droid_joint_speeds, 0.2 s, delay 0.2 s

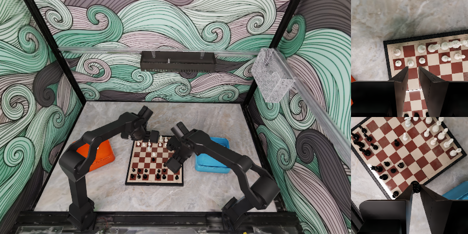R joints 39 88 63 -46 -5 -14, 251 -82 115, 20 27 -94, 80 -59 0, 10. L joints -31 111 85 -49 -6 -21, 372 105 86, 27 -4 -96, -15 -99 0, 17. Camera -140 -52 867, 65 -2 -76, 0 -100 2

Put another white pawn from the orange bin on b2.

[0.48, 0.54, 0.52, -0.04, -0.15, -0.40, 0.97, 0.43, -0.16, -0.20, -0.12, -0.27, -0.95, 0.79]
